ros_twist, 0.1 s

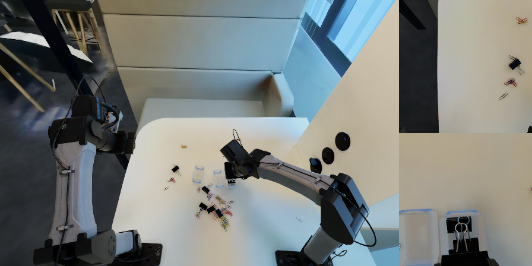R 313 -62 102, 40 6 -91, 15 -99 0, 32. L 276 357 316, 47 0 -88, 2 -100 1, 92. Camera -87 72 846, 63 2 -78, 5 -100 1

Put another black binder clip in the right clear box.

right_twist: {linear: {x: 0.002, y: -0.002, z: -0.016}, angular: {x: 0.00, y: 0.00, z: 0.00}}
right_gripper: {position: 0.026}
left_twist: {linear: {x: 0.000, y: 0.000, z: 0.000}, angular: {x: 0.00, y: 0.00, z: 0.00}}
left_gripper: {position: 0.092}
